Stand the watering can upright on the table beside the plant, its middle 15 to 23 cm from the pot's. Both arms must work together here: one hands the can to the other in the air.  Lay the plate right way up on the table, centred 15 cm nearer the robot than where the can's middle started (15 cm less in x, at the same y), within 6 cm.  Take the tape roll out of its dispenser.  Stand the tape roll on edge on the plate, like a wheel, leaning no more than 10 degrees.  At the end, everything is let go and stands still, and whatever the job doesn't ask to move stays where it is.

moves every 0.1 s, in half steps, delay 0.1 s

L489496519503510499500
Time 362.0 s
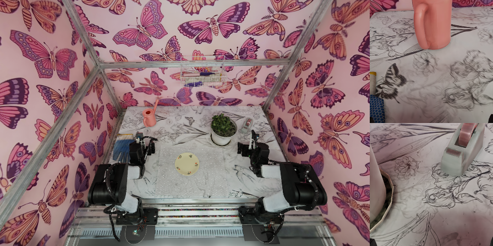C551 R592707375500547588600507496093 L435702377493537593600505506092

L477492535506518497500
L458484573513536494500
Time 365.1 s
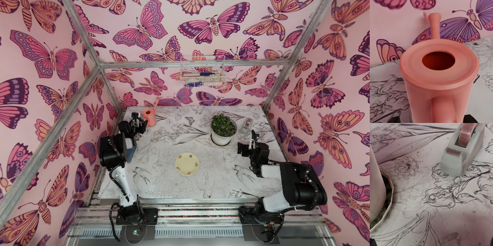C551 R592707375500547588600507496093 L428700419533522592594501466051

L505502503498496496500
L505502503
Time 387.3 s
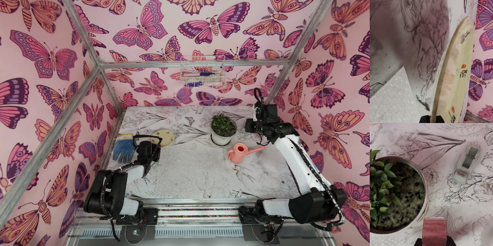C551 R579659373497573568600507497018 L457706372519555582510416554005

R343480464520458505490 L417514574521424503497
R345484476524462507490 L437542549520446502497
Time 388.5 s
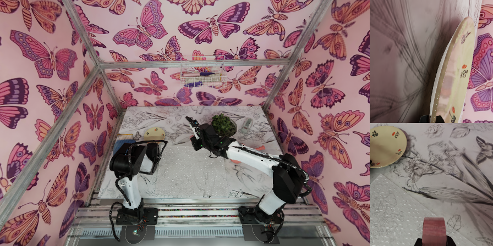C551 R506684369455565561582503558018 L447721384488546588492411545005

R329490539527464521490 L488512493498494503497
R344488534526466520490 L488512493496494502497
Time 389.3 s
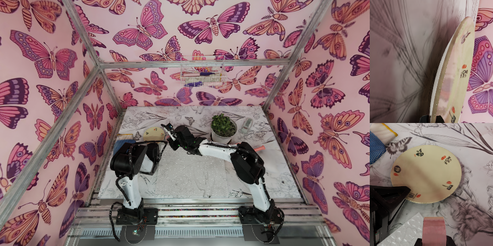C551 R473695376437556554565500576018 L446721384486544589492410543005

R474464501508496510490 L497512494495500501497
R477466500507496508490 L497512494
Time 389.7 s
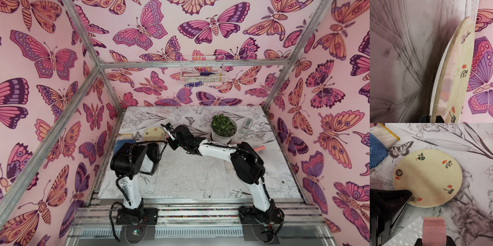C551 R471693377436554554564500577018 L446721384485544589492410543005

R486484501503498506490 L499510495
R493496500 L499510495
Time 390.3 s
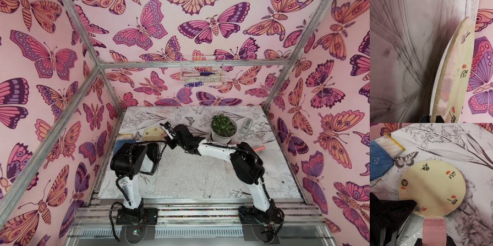C551 R469690377433551554563500578018 L446721384485544589492410543004

L499510495
L499510495
L499510495
L499510495
L499510495495500501515
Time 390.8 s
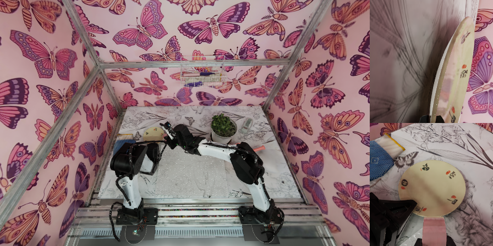C551 R469690377433551554563500578018 L446721384485544589492410543004

L499510495495500501515
L499510495495500501511
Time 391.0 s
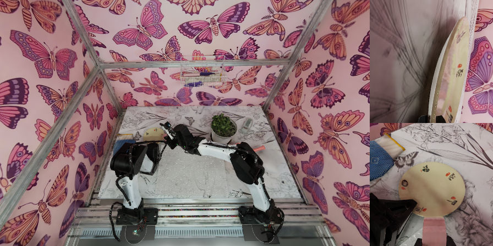C551 R469690377433551554563500578018 L446720384485544589492410543012

L499512495
L500512493
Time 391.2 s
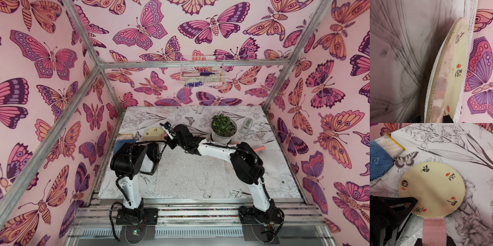C551 R469690377433551554563500578018 L446720384485544589492410543017

L499512495
L501508478
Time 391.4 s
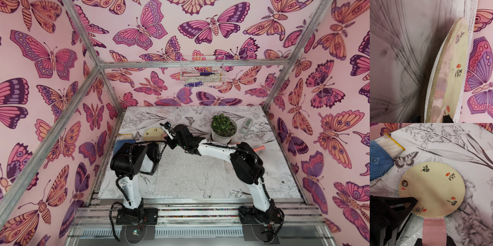C551 R469690377433551554563500578018 L446720384485544589492410543017

L504506461
L507500444
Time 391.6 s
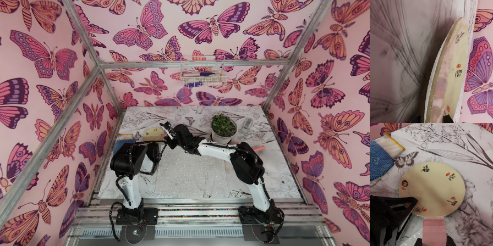C551 R469690377433551554563500578018 L446720384485544589492410543017

L507492432
L499466442
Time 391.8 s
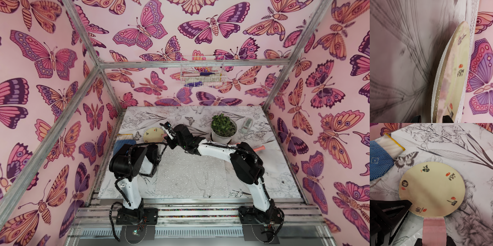C551 R469690377433551554563500578018 L445720379484545588492411544017

L487442455
R482506515 L470406468
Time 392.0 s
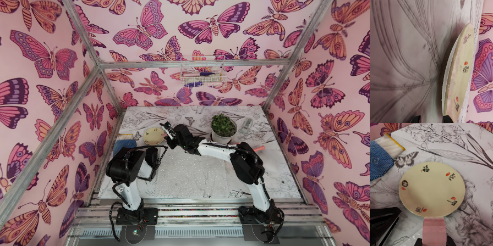C551 R469690377433551554563500578018 L445720373483549586493413548017

R462512529502500501490 L460370481512504495500
R438524547503500502490 L462352498519506495500
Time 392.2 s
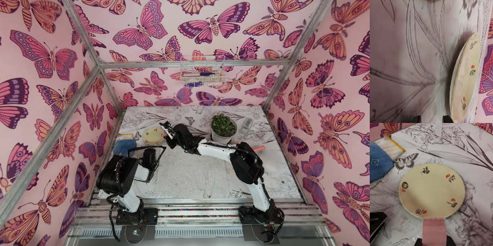C551 R467689378433549555563500578018 L441717368481554582493416553017

R428546553 L473362503521510496500
R439552545498500496490 L488394509515512497500
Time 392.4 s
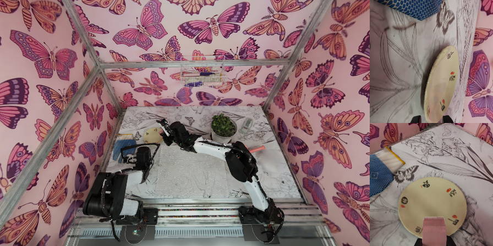C551 R461689383431546556563500578018 L436708365480553583491415552017

R458548533 L497404517518512497500
R484534516496500495490 L505414526523510497500
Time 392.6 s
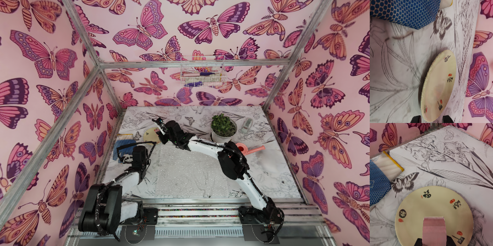C551 R455692387431546556563500578018 L434705363481556581491417555017

R497520505 L510416534529510498500
R503516499 L511414541533508499500
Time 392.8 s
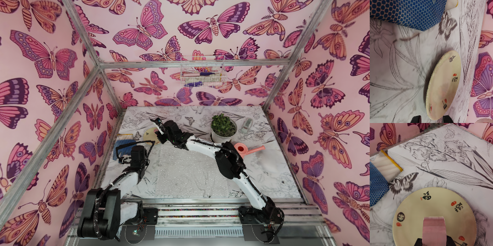C551 R454693388431546556563500578018 L433706361482559579491419559017

R503516499 L510408545538508499500
R504516500 L508404549539506497500
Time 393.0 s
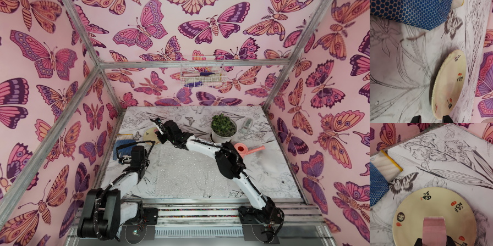C551 R454693388431546556563500578018 L434707361482561577492421560017

R504516500 L510402550541506496500
R503516499 L508408546539504497500
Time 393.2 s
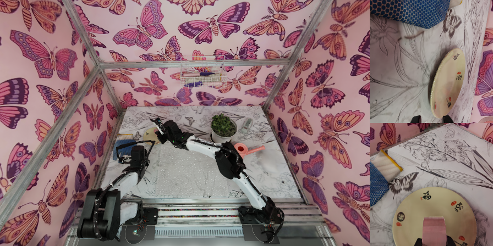C551 R454694388431547555563500578018 L434705362483559579492420559017

R503514499 L504428537533502499500
R502514501 L503450527524502498500
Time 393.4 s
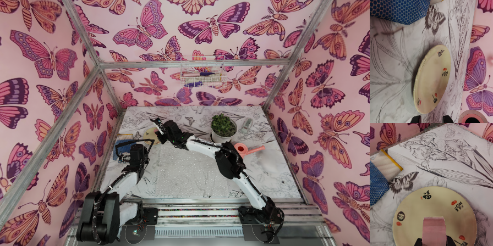C551 R454694388431547555563500578018 L435700364484554583493416554017

R502512501 L501466519517500498500
R502510501 L499474513513500498500
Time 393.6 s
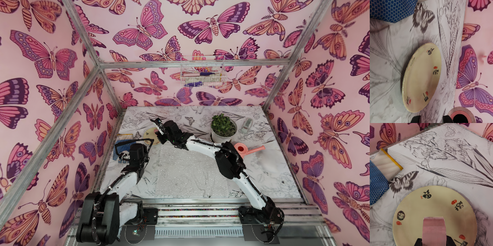C551 R454694388431547555563500578018 L435698365485551585493414550017

R502504501 L498480511510500499500
L499486506507500500500
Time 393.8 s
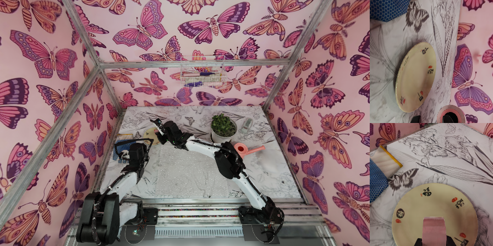C551 R454695388432548555563500578018 L435696366485548586492412548017

L501494503
hold
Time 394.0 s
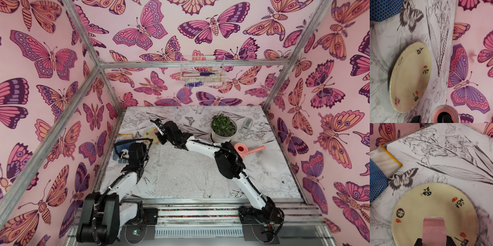C551 R454696388432548555563500578018 L435695367485546587492411546017

hold
L499504497
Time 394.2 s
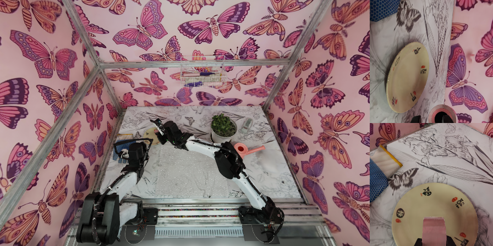C551 R454696388432548555563500578018 L435694367485546588492411545017

L499504497
L499506497
L501506498
L501506498
L499506497
L499506497
R490514508 L501506498
R484530516503500502490 L501506498
R470552527 L499506497
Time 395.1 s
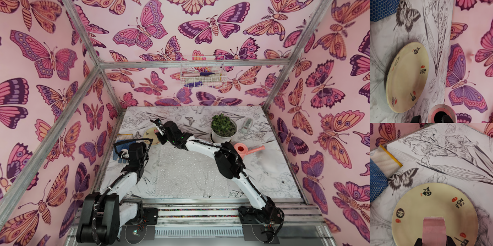C551 R453696388432548555563500578018 L435694367485545588492411545017

R465566533504500505490 L499506497
R468556530506500506490 L501504498
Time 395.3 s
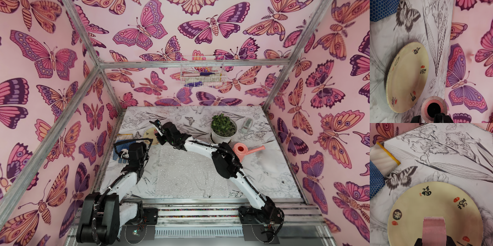C551 R451702390432548555563500578018 L435694367485545588492411545017

R475538523506500506490 L501506498
R482516515508500507490 L501504498
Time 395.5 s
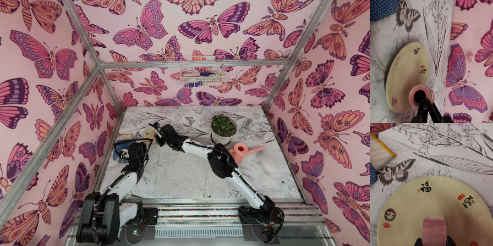C551 R449710391432549554563500578018 L435694367485545588492411545017

R482502515508500510490 L501504498
R485502514507500508490 L499504497
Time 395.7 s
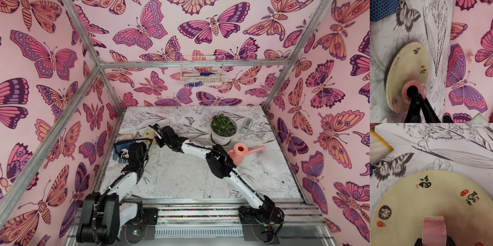C551 R449713392432549555563500578018 L435694367485545588492411545017

R486508513506500506490 L499504497
R488508509504500505490 L501504498
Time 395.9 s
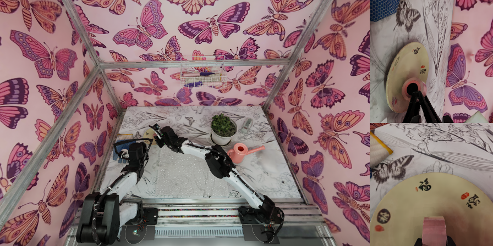C551 R448713393431547555563500578018 L435694367485546588492411545017

R492500507504500505490 L499504497
R495502504 L501504498
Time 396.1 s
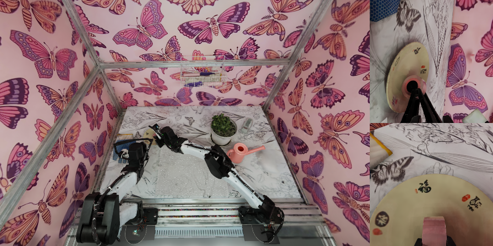C551 R447714393431546555563500578018 L435694367485546588492411545017

R498500503
R496502502
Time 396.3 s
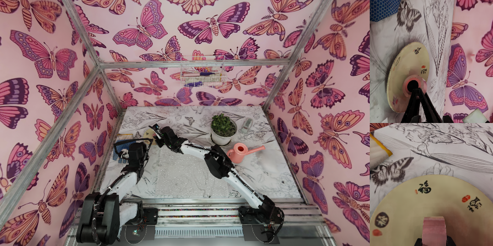C551 R447714393431546556563500578018 L435694367485546588492411545017

R496502502
R496502502
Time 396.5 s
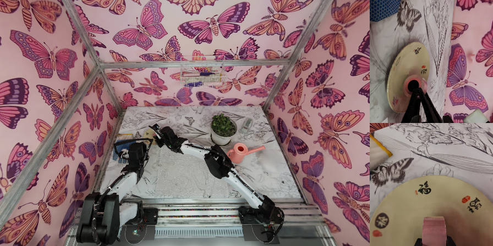C551 R447714394431546556563500578018 L435694367485546588492411545017

hold
hold
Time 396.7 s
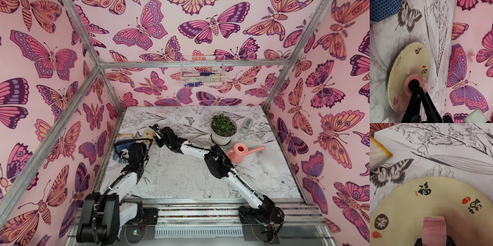C551 R447714394430545556563500578018 L435695367485546588492411545017

hold
hold
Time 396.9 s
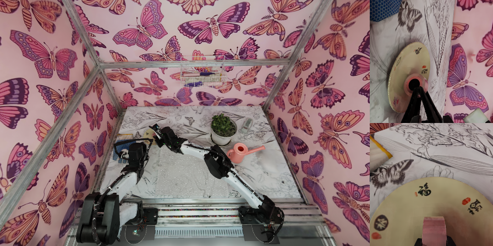C551 R446714394430545556563500578018 L435695367485546588492411545017

hold
R500502500501500498529
R500500500501500498529
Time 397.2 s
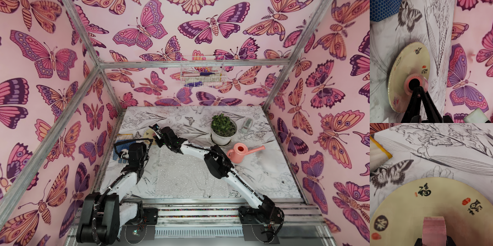C551 R446714394430544556563500578020 L435695367485546588492411545017

R503502499501500498523
hold
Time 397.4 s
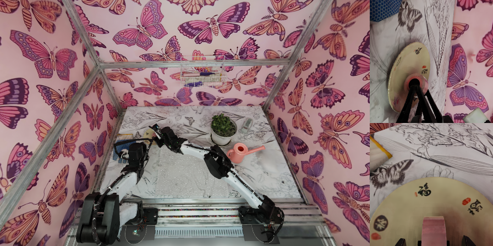C551 R446714394430544556563500578045 L435695367485546588492411545017

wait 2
R504482498
R506466497
R510444494
R512420491
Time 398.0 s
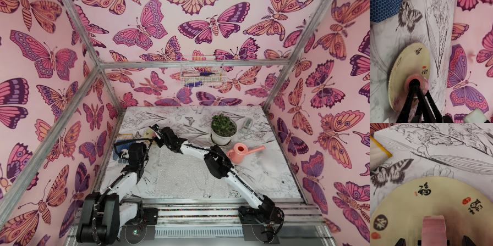C551 R446714394430545556563500578045 L435695367485546587492411545017

R521392484
R526364478
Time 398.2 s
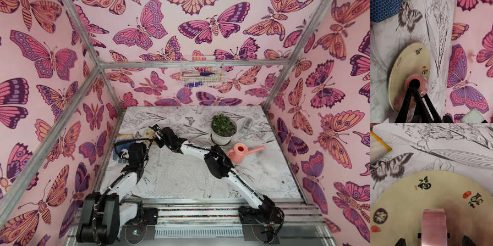C551 R448714393431548555563500578045 L435695367485546587492411545017

R534358474504500505500
R538366471506500506500
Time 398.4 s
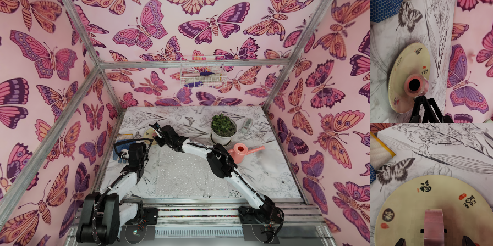C551 R450707391431548555563500578045 L435695367485546587492411545017

R534394474504500505500
R530424476
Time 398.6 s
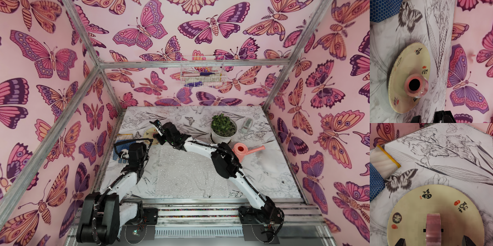C551 R452698389431546555563500578045 L435695367485546587492411545017

R520448486
R512462491
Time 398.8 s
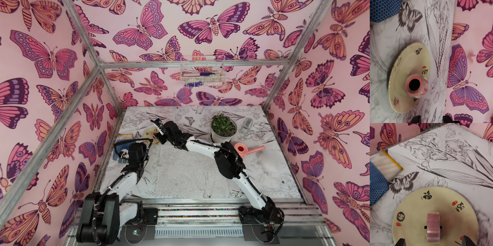C551 R454695388431546555562500578045 L435695367485546587492411545017

R507462495
R507460495
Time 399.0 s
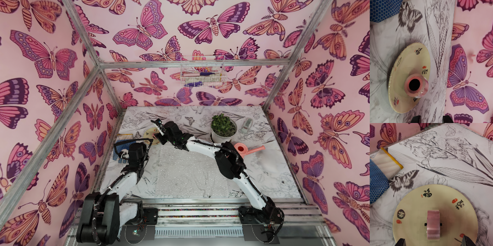C551 R454695387431546555562500578045 L435695367485546587492411545017

R507460495
R507460495
R505462496
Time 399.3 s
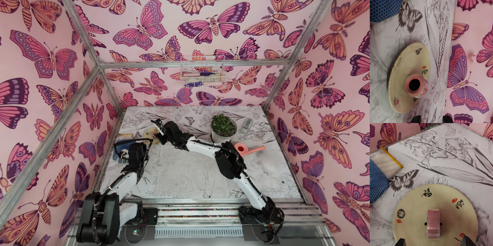C551 R454695387431547555562500578045 L435695367485546587492411545017

R504468498
R503484499
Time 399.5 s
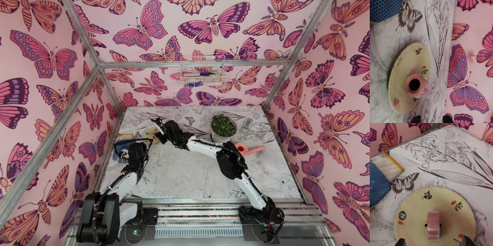C551 R455691387430545556562500578045 L435695367485546587492411545017

hold
R501512498
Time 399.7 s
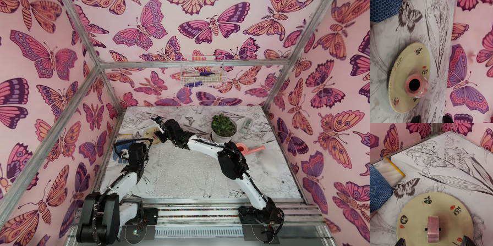C551 R455688387430544556562500578045 L435695367485546587492411545017

R499512497
R500510500
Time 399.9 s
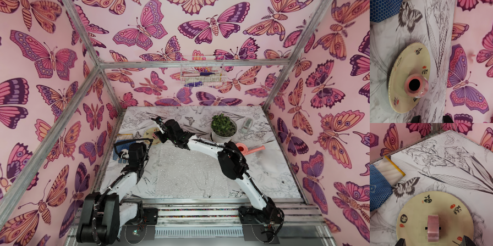C551 R455689387430544556562500578045 L435695367485546587492411545017

R499506502
R499506502
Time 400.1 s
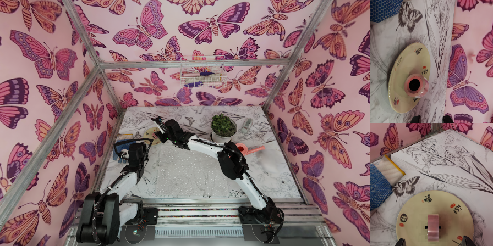C551 R455689387430545556562500578045 L435695367485546587492411545017

R499506502
R499506502
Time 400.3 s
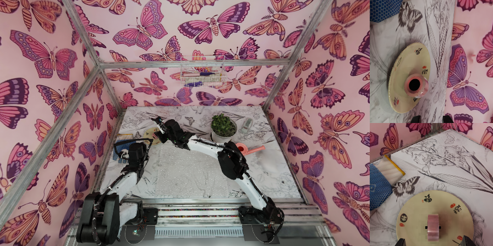C551 R455689387430545556562500578045 L435695367485546587492411545017

R500506500
R498506499
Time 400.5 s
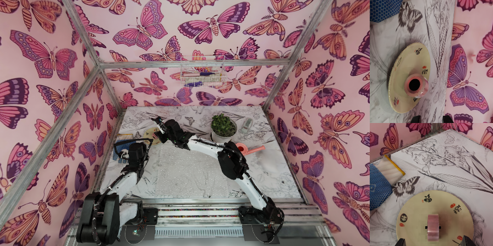C551 R455689387430545556562500578045 L435695367485546587492411545017

R498506499
R499506502
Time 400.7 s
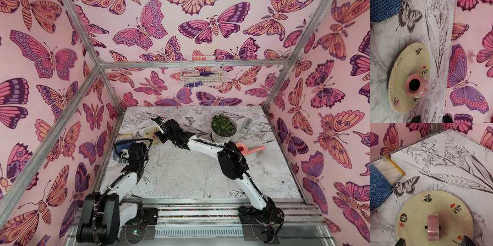C551 R455689387430545556562500578045 L435695367485546587492411545017

R499504502
R499504502
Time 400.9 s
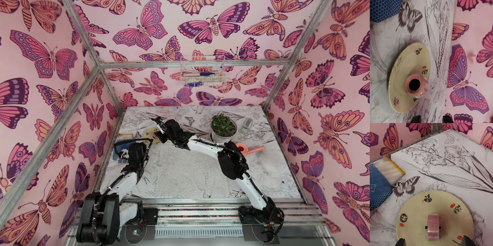C551 R455689387430545556562500578045 L435695367485546587492411545017

R498504499
R500504500
